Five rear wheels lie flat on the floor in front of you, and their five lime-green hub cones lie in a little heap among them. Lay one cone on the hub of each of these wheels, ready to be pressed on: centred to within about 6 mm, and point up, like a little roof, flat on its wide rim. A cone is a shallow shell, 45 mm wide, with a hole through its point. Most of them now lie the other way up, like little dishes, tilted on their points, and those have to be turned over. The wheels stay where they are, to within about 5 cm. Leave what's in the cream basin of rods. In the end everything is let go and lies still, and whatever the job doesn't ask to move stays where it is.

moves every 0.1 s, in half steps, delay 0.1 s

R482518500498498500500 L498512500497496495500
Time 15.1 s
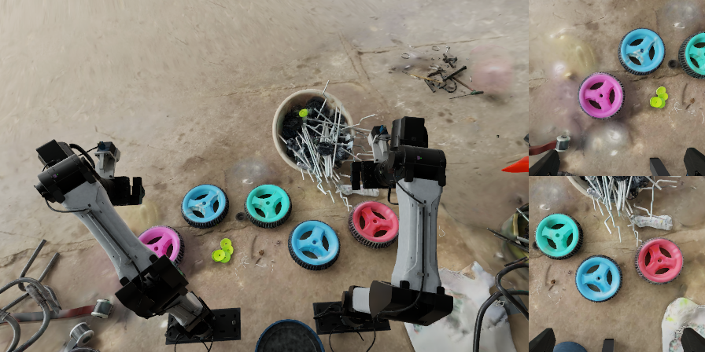C556 R569665358496588547600502505095 L410666348497589546600500506095

R463534499496494499500 L496524501496494491500
R429564500496492499500 L495550503492490483500
R405574505500492498500 L491570506490486480500
R391586508502496500500 L487590509489482476500
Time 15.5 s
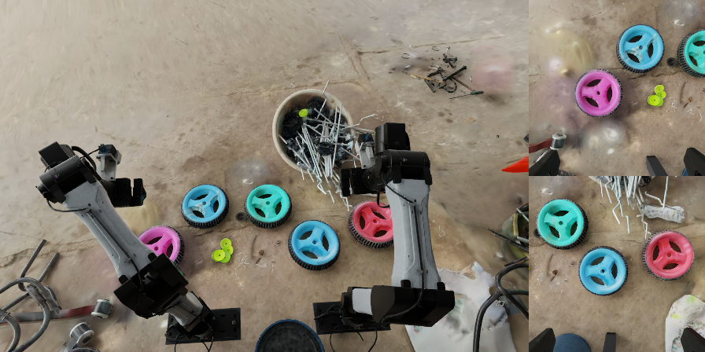C556 R558677356493592539599502513095 L410673348501591542599495509095

R389588516506500499500 L484598511489480474500
R388592523506504501500 L482604514489478474500
R385592527508506500500 L481606516491478473500
R382596532509506502494 L481606518493476475491
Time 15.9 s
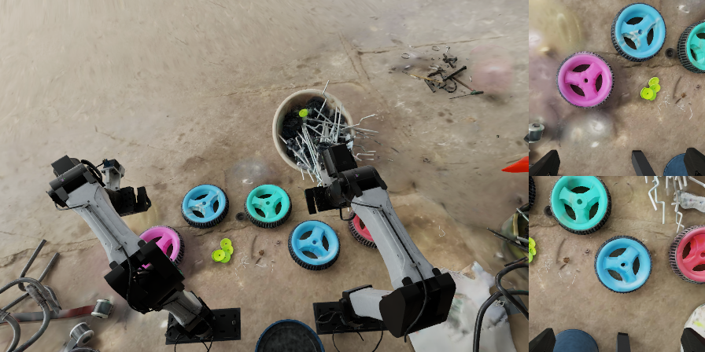C556 R539694354492594534598500522095 L408690348509594533597484520095

R380602533507506503494 L481606518493476475491
R378604531505506503490 L481606518493476475488
R376600531507504505493 L484606520491476475492
R371602530507502505490 L485608517491476473489
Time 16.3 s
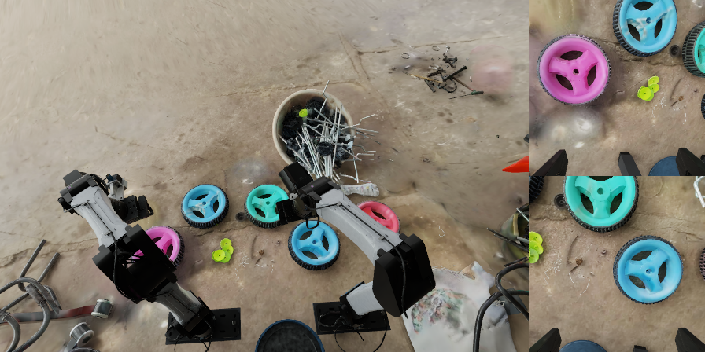C556 R519714356493595530597499525083 L405709349517595527591474532079

R371604526505502505493 L487608517491476473493
R370606524505502505491 L486606513489476474490
R368604525504500507494 L488604513489476474493
R361594528506500509491 L492598510489476474493
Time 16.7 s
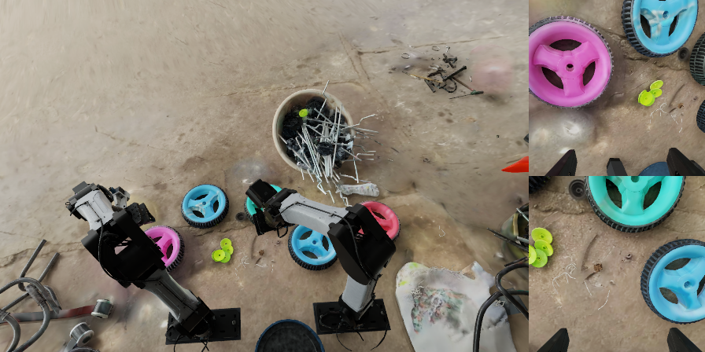C556 R501735355495597525595497530072 L402727351525594522584467543066

R355592531506498511493 L496592509489478474500
R358594527504496509500 L497576507489480478500
R364600522502496508500 L497564507490480480500
R376596515499496506500 L496544509492482483500
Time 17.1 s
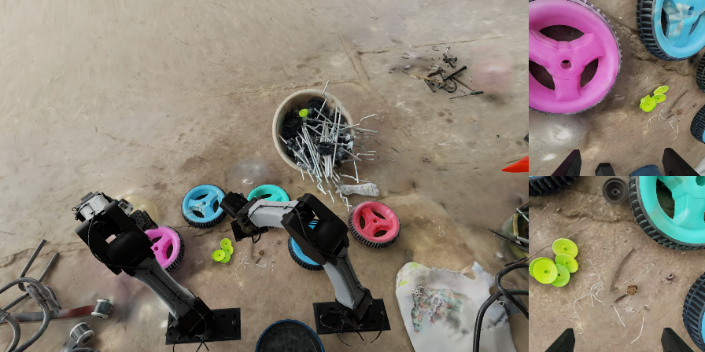C556 R480753358493597524594499534066 L402742352533593517576463553063

R385592509499496506500 L494534511495484485500
R407578505497496505500 L496522509495486485500
R423568501497496505500 L499514504495488485500
R447554501496496503500 L504506501495490487500
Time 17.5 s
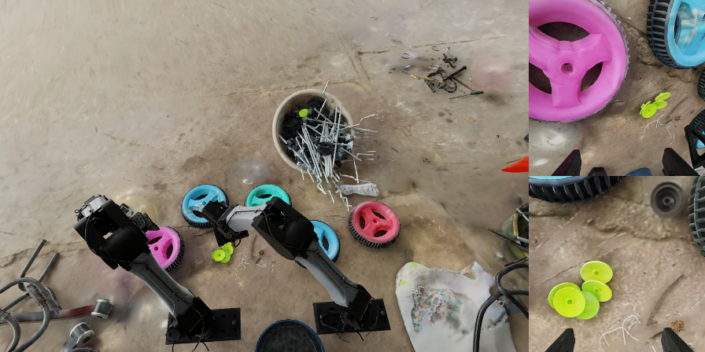C556 R465767359490597522593501537066 L400747353535592517572462558063

R463544497 L507498496496492489500
R477528497 L511496496498494488500
R485514495 L511496496498496490500
R487506497 L511496496498496490500
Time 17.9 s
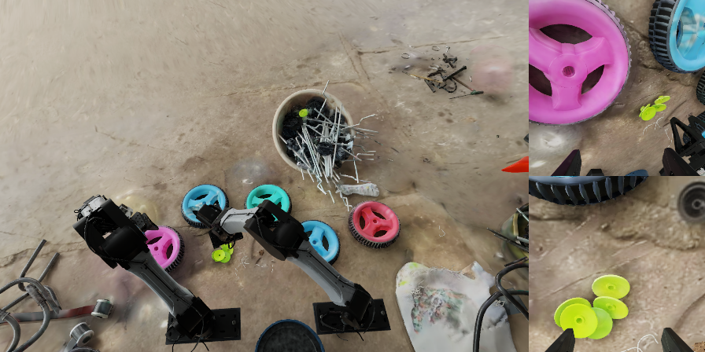C556 R462772360490597521592501538066 L400748353536592517571462559063

R487506497 L511496496498496490500
R487504497 L509498496498496490500
R489506496 L507498496496498493500
R493506495 L505500497
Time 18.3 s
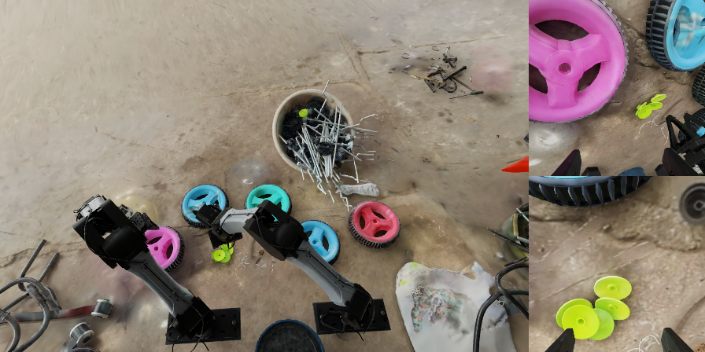C556 R461772360489597522592502538066 L400747353538591517569460561063

R497508496 L504500497
R500506498
hold
hold
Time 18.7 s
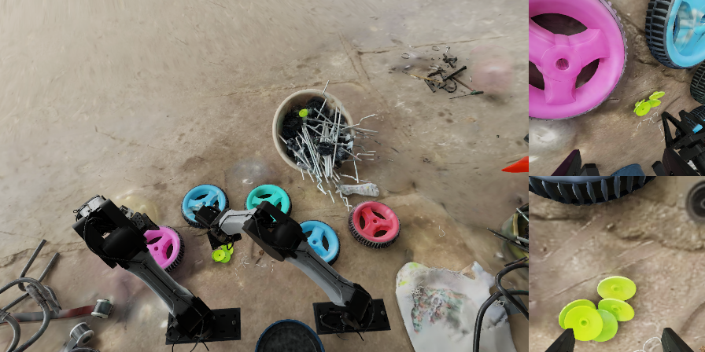C556 R460773359489597521592502538066 L401747353540590516568459561063

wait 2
R490514502496510509500
R482528502494518520500
R481552508496524519500
R488570513497526517500
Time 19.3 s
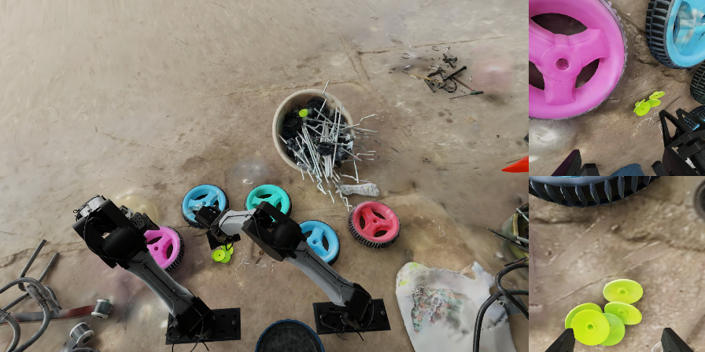C556 R458776359485597521594508533066 L401747353540590516568459561063

R501574514498520509500
R502564518499514504500
R498538521500508502500
R496520521
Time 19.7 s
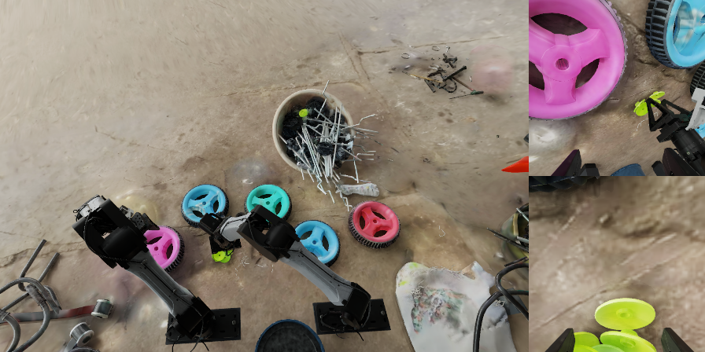C556 R458788358486597519596509526066 L401747353540590516568459561063

R502508518
R507504515
R509504513
R509504513
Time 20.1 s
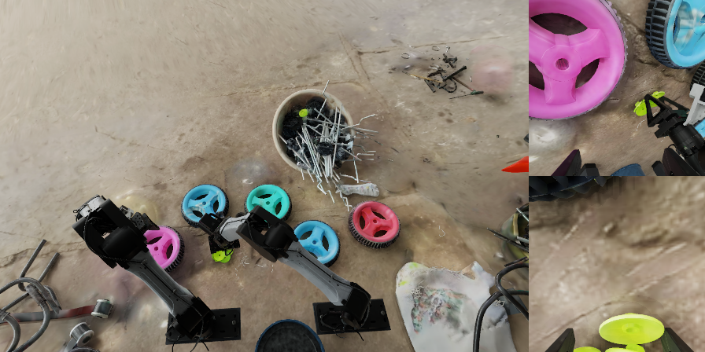C556 R457789359484597520596510526066 L401747353540590516568459561063

R508504511
R509504513
R508504511
R506504507
hold
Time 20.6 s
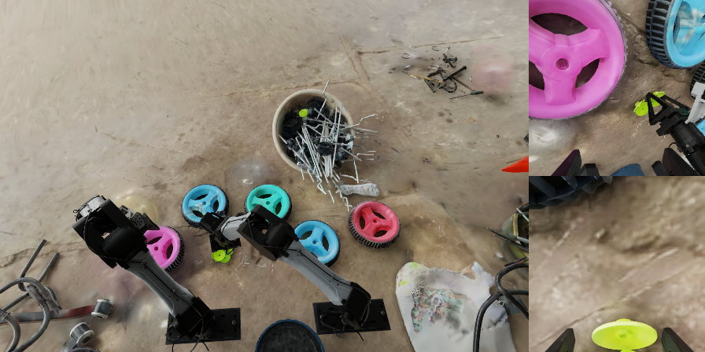C556 R458789361485597520597510524066 L401747353540590516568459561063

hold
hold
hold
R500500498500500498472
R500500498500500498472
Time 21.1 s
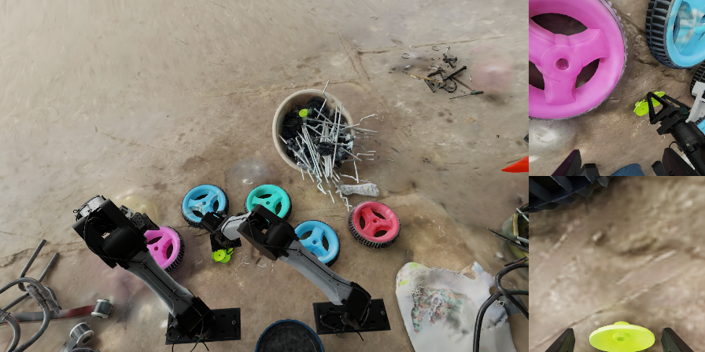C556 R458789361484597520597510524052 L401747353540590516568459561063

R500500500500500498485
R504500499500500498495
R506500499500500498495
R504500497500500498495
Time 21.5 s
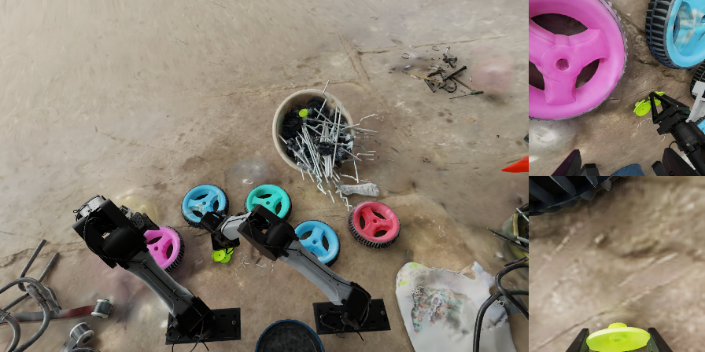C556 R458789361484597520597511524044 L401747353540590516568459561063

R504500497500500498505
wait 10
R499478506 L506498499501498494500
R495454513 L512498498501496485500
R482422514502484520500 L527498494502492471500
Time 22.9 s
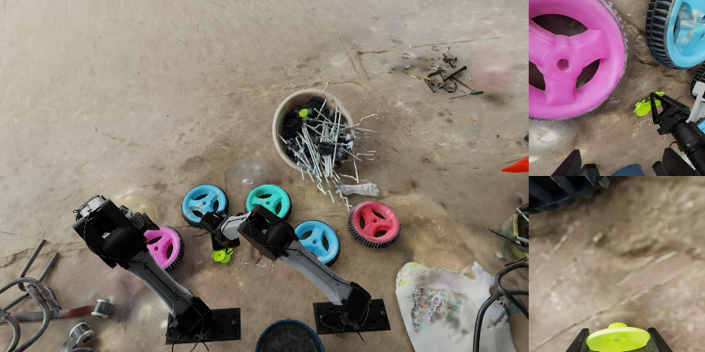C556 R459789361487597519597509524044 L401748353540590516568459561063

R464390513505468544500 L543494491504488458500
R441364512508452572500 L567490486505486444500
R413348516513440593500 L581486486507484435500
R395352507516430607500 L593482487508482429505
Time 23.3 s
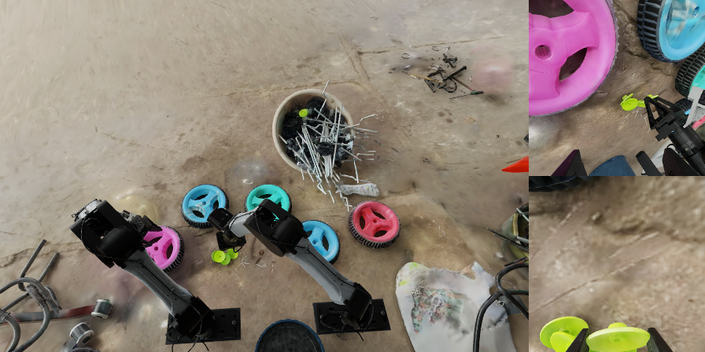C556 R462779359469594514590525535044 L406749351556581520555447565063

R393358493518424611500 L600478488508480427505
R394362481519422613500 L600478490508480427507
R398354472519420614500 L595476493508480429500
R401350467521422612500 L581474498507482435505
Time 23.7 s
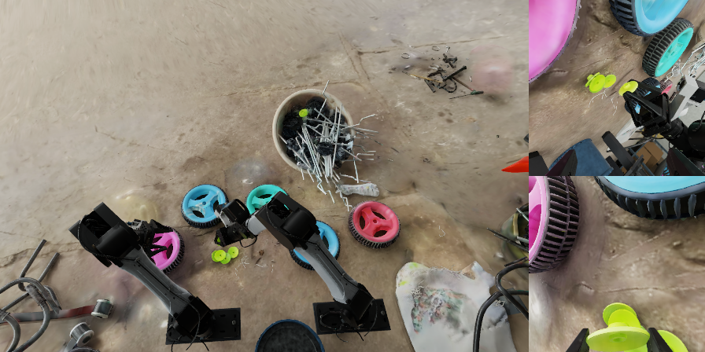C556 R453768357429571500558559557044 L419750350576560526531432566071

R412358461522426608500 L571472498506482442500
R431388453519434592500 L559470500506484450500
R443408452516440580500 L553472501503484454500
R454418462515452566500 L544472503502486461500
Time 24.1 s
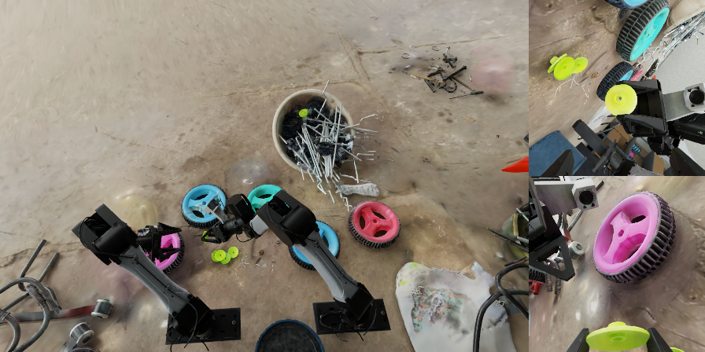C556 R443756353409537480514571569044 L427749350585542532512425566073

R460422473515460556500 L539474502501488467500
R474434481513472542500 L529474502501490473500
R485450485510480531500 L522474500498492480500
R493462485508484521500 L518476500497494484500
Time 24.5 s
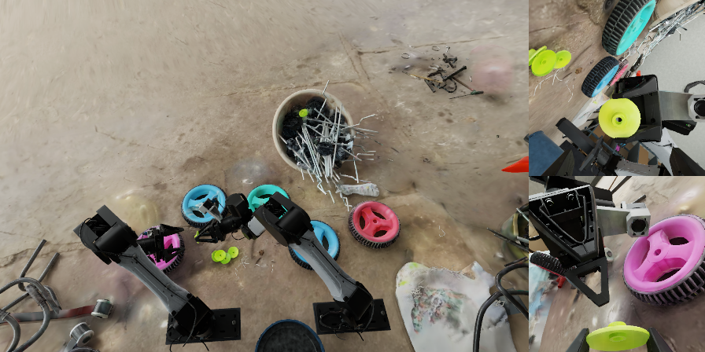C556 R439750352407522471494570571044 L429749350587534536503423564073

R496470489509486516500 L516478499497494484500
R496474489509488514500 L516480497497496484500
R496476491509490514500 L518480496495496485500
R494478493509492513500 L516484497495496487500
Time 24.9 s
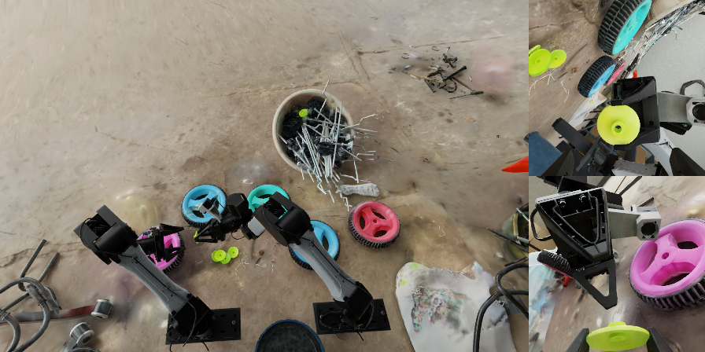C556 R439749351407519469490569571044 L430748350587531537500423564073

R495484495506494509500 L510488498496498491500
R497492496505496505500 L504494499
hold
hold
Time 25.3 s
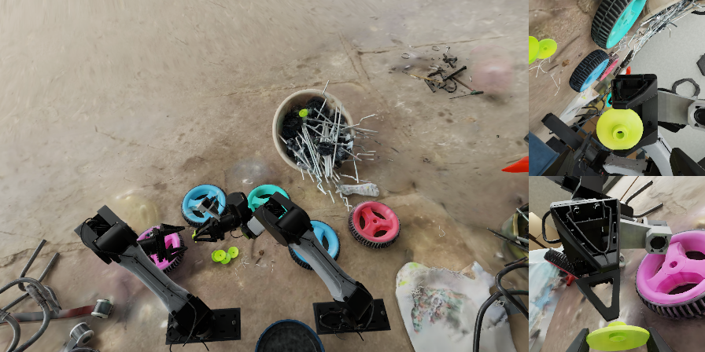C556 R438746351407516466485567573044 L432746350588528538496425566073

R500504500
hold
hold
hold
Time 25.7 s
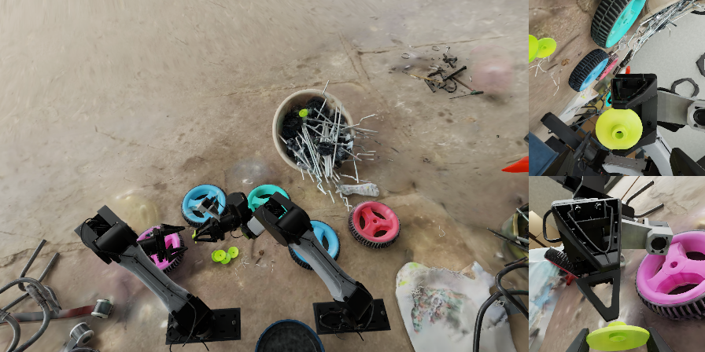C556 R438746351407516466485566574044 L432746350588528538496425566073

L509508513505498503500
L521514522507494505500
L533516524507494505500
L539516521505496505500
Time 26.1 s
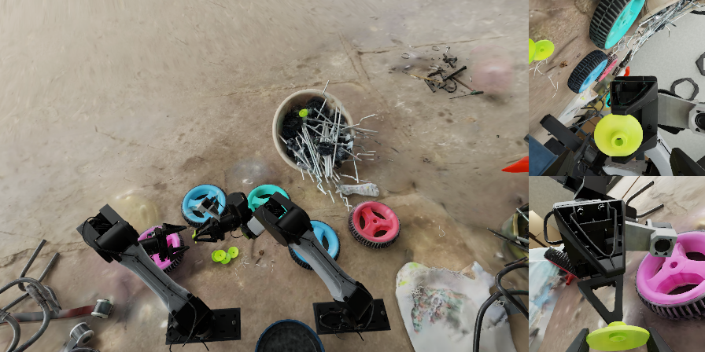C556 R438746351407516466485566574044 L435748351589527538495424565073

L529506512503498505500
L520500508501500506500
L506492507502500508500
L496490509504498507500
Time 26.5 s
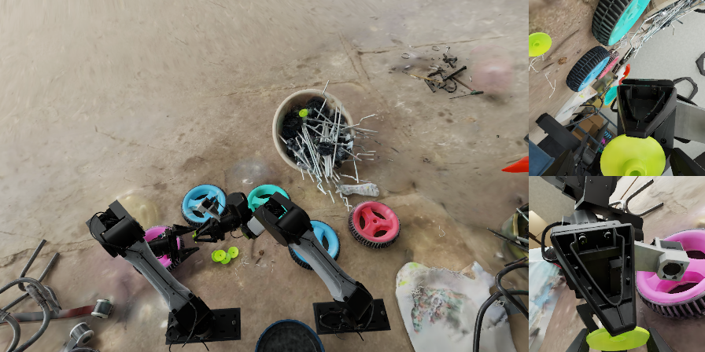C556 R438747351407516466485566573044 L441750351590526536494427568074

L492488510506498509500
L491488508506498509500
L491488508506498507500
L491488508506498507500
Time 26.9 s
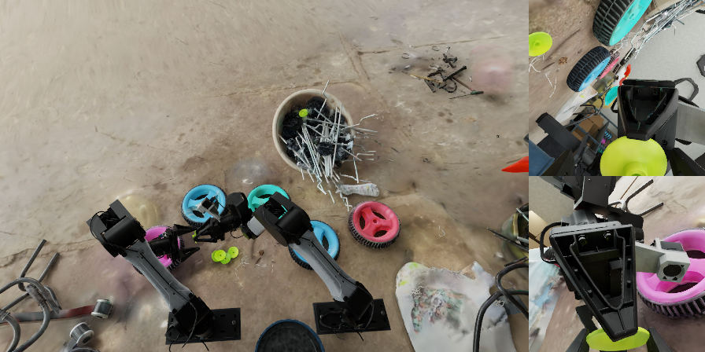C556 R438747351407516466485566573044 L441750351589527536495426567074

L491490508506498507500
L495496505
hold
hold
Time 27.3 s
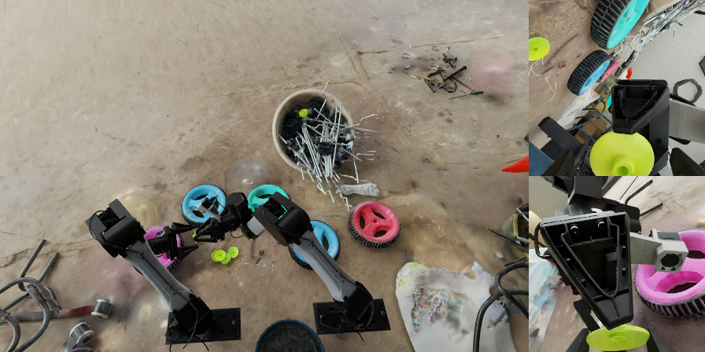C556 R438747351407516467485566573044 L440748352588529537497425566074

hold
hold
hold
L502500500500500498464
